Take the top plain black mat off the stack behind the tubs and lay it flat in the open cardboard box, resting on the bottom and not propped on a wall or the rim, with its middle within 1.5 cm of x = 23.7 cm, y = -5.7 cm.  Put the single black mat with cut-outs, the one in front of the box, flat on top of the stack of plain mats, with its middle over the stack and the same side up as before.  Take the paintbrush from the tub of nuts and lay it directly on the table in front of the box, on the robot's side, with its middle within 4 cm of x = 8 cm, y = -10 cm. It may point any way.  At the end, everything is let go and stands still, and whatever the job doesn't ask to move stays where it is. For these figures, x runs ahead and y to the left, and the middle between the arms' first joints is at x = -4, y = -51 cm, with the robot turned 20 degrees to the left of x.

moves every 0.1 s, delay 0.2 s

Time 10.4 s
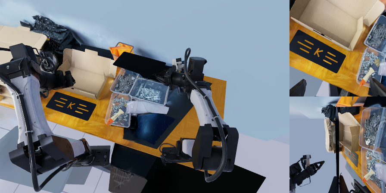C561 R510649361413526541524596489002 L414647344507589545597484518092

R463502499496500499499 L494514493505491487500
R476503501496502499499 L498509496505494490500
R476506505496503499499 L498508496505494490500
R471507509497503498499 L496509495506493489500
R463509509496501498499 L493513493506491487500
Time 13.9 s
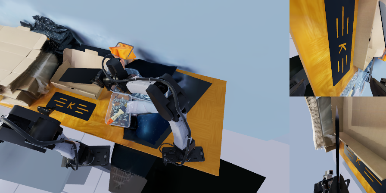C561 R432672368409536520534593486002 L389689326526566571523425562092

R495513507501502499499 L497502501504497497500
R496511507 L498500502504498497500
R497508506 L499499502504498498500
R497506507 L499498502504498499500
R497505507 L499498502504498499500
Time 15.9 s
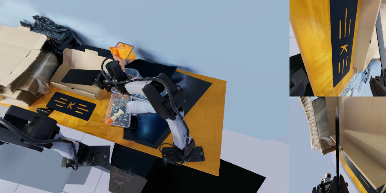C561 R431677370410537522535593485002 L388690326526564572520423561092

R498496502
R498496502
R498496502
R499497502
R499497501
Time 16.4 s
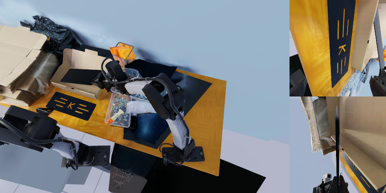C561 R431677370410537522534593486002 L388690326526563573519422560092

R499497501
R499497502
R495499500500499500499 L498515499
R491500499500498500499 L497530498
R488502498500497499499 L501538497
R490506497500497498499 L504539502
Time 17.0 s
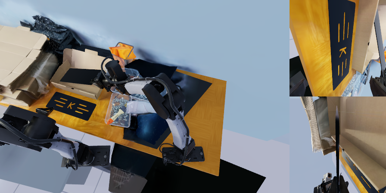C561 R430676370409536522534593486002 L387692326525562574520422559092

R492509498 L504538507
R495508499 L507529507
R497505500 L514521517499500496500
R498501501 L515515528
R498498501 L515521524499500495500
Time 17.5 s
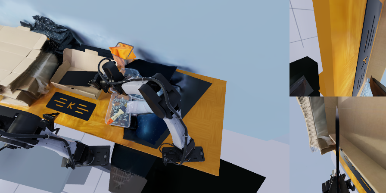C561 R427679369410538519536592486002 L385708328523562575521422559092

R498498501 L514529512498498492500
R498498501 L506523493497498492500
R498498501 L504514481496500492500
R499498501 L499513472494501495500
L491511470495503502500
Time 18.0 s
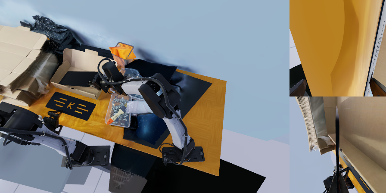C561 R427680369410538519536592486002 L386714334522559578519419555092

L483511467494504507500
L480511466494505508500
L484496476494506509500
L490481486494507509500
L500480505495507509500
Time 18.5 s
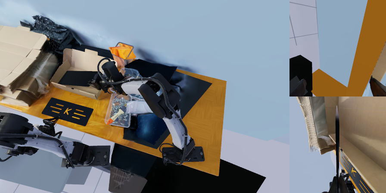C561 R427679369410538519536592487002 L384714323525556579509417556093

L501481521497505511500
L509493530498503507500
L519503531497500500500
L516517519497498495500
L510525509497497494500
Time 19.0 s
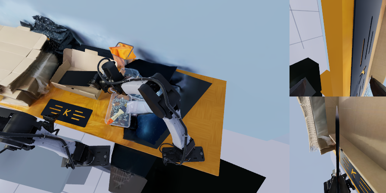C561 R427679369410538519536592487002 L385711328524561575523421557093

L500520492497498495500
L498513479497500495500
L489511469494501500500
L481511467494503506500
L483511475494505509500
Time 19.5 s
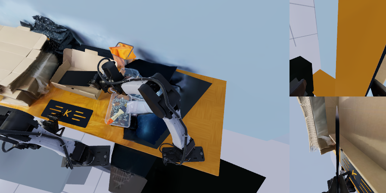C561 R427679369410538519536592487002 L388714329526556579511417555093

L490504484496506508500
L498498491497506506500
L500494493498505504500
L497494496499504505500
L494492498500503506500
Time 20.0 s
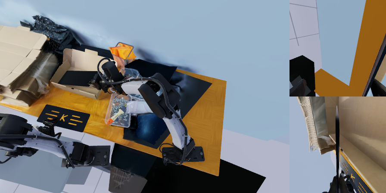C561 R427679369410538519536592487002 L385714322526556579512417555093

L493490499501503506500
L493487499502502505500
L491485500503502506500
L490484501503502507500
L490483502504502507500
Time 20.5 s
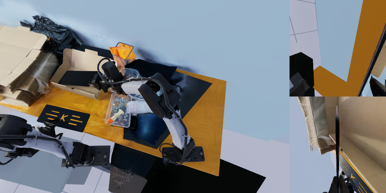C561 R427679369410538519536592487002 L387713321529555578510417554093

L490486502503501507500
L490489501502501507500
L490491501502501507500
L490491501501501507500
L491492501501501506500
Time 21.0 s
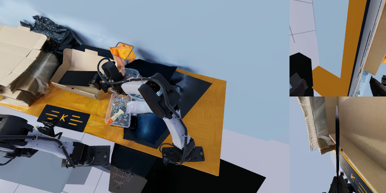C561 R426679369410538519536592487002 L387711321530553580511415552093

L491492501501501506500
L491492501501501506500
L491492501501501506500
L491492501501501506500
L491492501501501506500
L492493501501501505500
L495496501501501503500
L498498500
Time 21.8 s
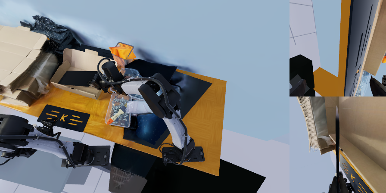C561 R426679369410538519536592487002 L386709322528553580514415551093

hold
hold
hold
R499504500498501493535
R499508500497501485535
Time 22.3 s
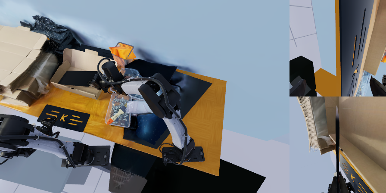C561 R426679369410538519536592487002 L385709322528553580516415551093

R497508501499502481519
R495506501501501481500
R496508502501501480500
R498510503501501479500
R500511503500501479500
